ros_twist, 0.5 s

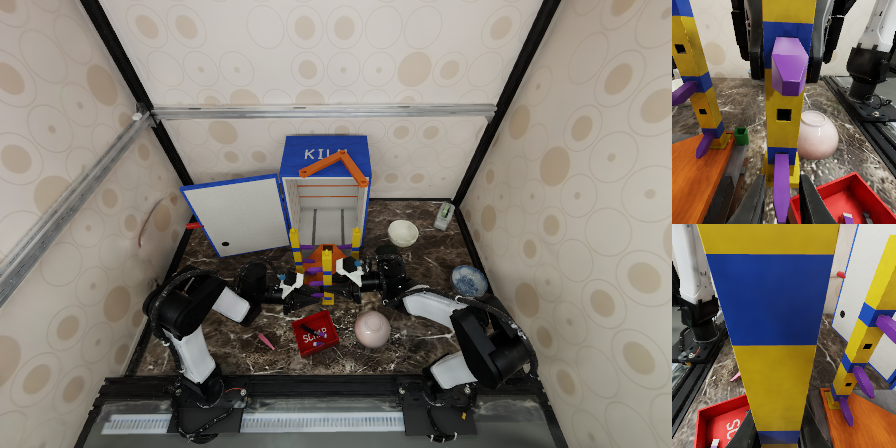R 233 -16 191, 2 99 -17, 100 -2 2, 22. L 234 25 117, -1 -99 -12, -100 1 2, 25. Camera -145 -36 907, 64 0 -77, -1 -100 0

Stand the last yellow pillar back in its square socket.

right_twist: {linear: {x: -0.001, y: -0.001, z: -0.003}, angular: {x: -0.01, y: 0.01, z: 0.00}}
right_gripper: {position: 0.000}
left_twist: {linear: {x: -0.002, y: 0.118, z: 0.030}, angular: {x: 0.15, y: 0.02, z: 0.03}}
left_gripper: {position: 0.026}
